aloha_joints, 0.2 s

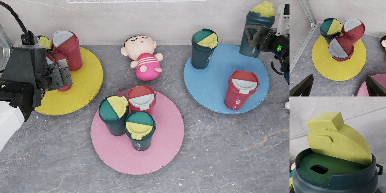R joints -12 132 103 10 -37 15, 642 -338 195, 87 43 -26, 29 -85 -43, 77. L joints -9 90 77 -32 -18 -17, 445 289 236, 72 19 -67, 27 -96 1, 93. Camera -4 -6 866, 51 3 -86, 1 -100 -2
[-0.159, 1.567, 1.347, -0.551, -0.315, -0.297, 1.00, -0.210, 2.298, 1.792, 0.183, -0.649, 0.257, 0.83]

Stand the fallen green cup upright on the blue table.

[-0.159, 1.567, 1.347, -0.551, -0.315, -0.297, 1.00, -0.225, 2.294, 1.646, 0.668, -0.829, 0.192, 0.58]
